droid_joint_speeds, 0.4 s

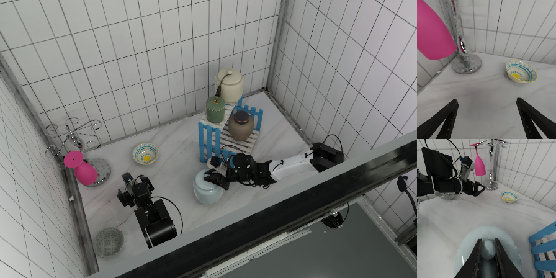R joints 51 83 40 22 -2 -1, 264 40 178, 55 75 -37, 81 -59 0, 22. L joints 1 92 25 47 -8 -8, 404 331 112, 93 14 -34, 19 -98 10, 93. Camera -384 341 1333, 56 -26 -79, -43 -90 0

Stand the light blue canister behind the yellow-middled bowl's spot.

[0.05, 0.57, 0.48, 0.09, 0.06, 0.01, 0.80, 0.00, 0.00, 0.00, 0.00, 0.00, 0.00, 0.00]
